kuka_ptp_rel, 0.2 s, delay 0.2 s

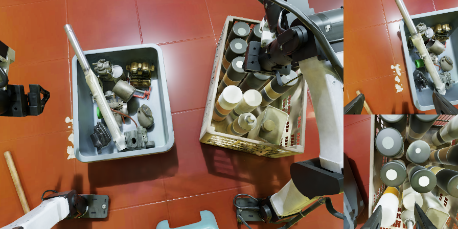R joints 15 111 128 -92 2 21, 384 -210 269, 27 4 -96, -9 -99 -7, 44. L joints 12 78 98 -84 7 12, 279 350 311, 47 -1 -88, -3 -100 0, 92. Camera 103 0 799, 26 1 -96, 2 -100 0

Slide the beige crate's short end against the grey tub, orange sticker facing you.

R: PTP_REL {A1 1.86, A2 2.53, A3 2.40, A4 -0.85, A5 0.43, A6 2.35}
R: GRIP(27.5)
